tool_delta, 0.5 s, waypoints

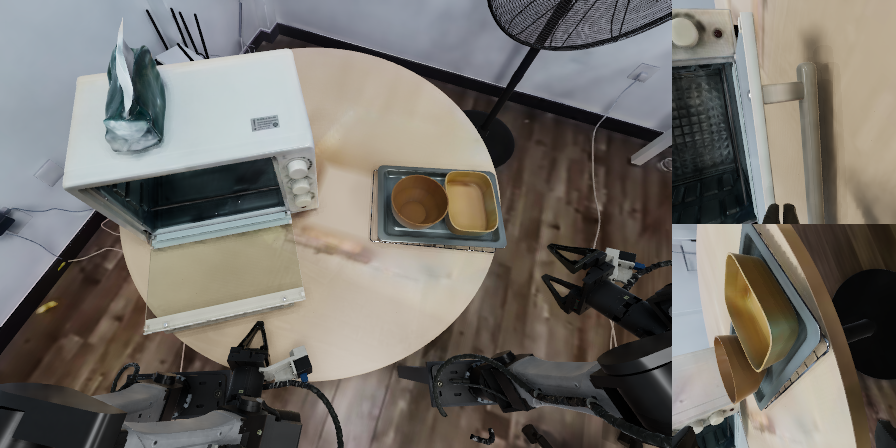R 453 612 182, -40 52 75, 29 85 -44, 92. L -147 666 62, 3 38 92, -2 93 -38, 4. Camera 722, 1 91 40, 100 -1 0

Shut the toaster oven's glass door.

R500500500500500500501 L499502500499500500499
